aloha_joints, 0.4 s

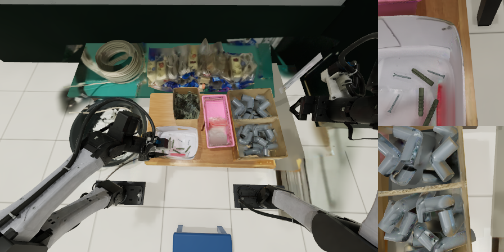R joints -14 78 100 -85 -7 -11, 275 -356 315, 47 1 -88, -1 -100 -1, 92. L joints -26 66 44 -43 41 57, 175 104 145, 0 -72 -69, -100 2 -2, 32. Camera 59 -1 724, 35 2 -94, 3 -100 -1
[-0.451, 1.151, 0.764, -0.758, 0.713, 0.994, 0.35, -0.245, 1.358, 1.744, -1.490, -0.118, -0.200, 1.00]

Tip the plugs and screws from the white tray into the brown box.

[-0.458, 1.149, 0.752, -0.745, 0.755, 1.012, 0.34, -0.245, 1.358, 1.744, -1.490, -0.118, -0.200, 1.00]
